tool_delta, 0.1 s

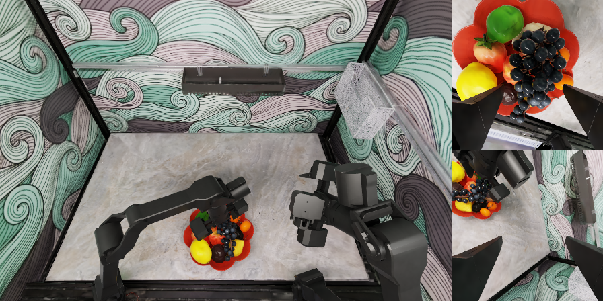R 184 513 293, -30 65 70, 19 -68 71, 86. L -13 767 324, 11 99 6, 85 -12 51, 81. Camera 894, 0 76 65, 100 0 0

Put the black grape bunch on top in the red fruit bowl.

R500500500500500500499 L500502485500500500501
